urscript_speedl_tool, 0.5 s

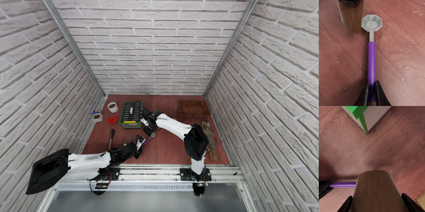R -58 710 330, -18 97 14, 65 0 76, 72. L -124 783 227, 48 69 54, 75 0 -66, 12. Camera 810, 1 78 62, 100 -1 0

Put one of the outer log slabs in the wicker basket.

speedl(in_tool([-0.020, 0.001, 0.002, -0.01, 0.31, 0.00]), a=5) # right
rq_move(76) # right
speedl(in_tool([0.000, 0.000, 0.000, 0.00, 0.00, 0.00]), a=5) # left
rq_move(239) # left
